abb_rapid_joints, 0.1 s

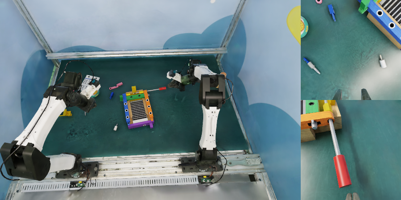R joints -2 134 99 -48 -54 -85, 466 -189 59, 11 81 -58, 99 -10 5, 0. L joints -11 72 64 -59 10 22, 272 221 189, 35 -25 -90, -57 -82 0, 21. Camera -196 -40 946, 54 -3 -84, -5 -100 0
T_ROB_R: MoveAbsJ [-2.2,133.9,99.2,-48.1,-54.4,-84.7], vmax, fine, tool0;
T_ROB_R: g_MoveTo 0.0;
T_ROB_L: MoveAbsJ [-11.0,71.9,64.5,-59.4,10.3,21.7], vmax, fine, tool0;
T_ROB_L: g_MoveTo 21.3;

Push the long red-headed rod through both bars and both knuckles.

T_ROB_R: MoveAbsJ [-2.0,135.4,98.8,-47.8,-54.9,-84.4], vmax, fine, tool0;
T_ROB_L: g_MoveTo 20.5;
